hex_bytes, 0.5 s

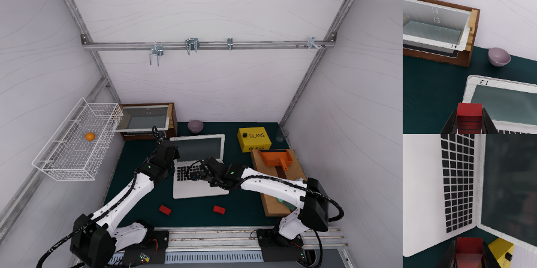R 46 727 391, -21 77 60, -7 -62 78, 26. L -163 645 494, -9 45 89, 98 -14 16, 27. Camera 890, 0 75 66, 100 0 0

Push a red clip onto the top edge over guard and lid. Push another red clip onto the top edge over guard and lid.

786B8581062080DE45FF68729D5A367A9962987FFF
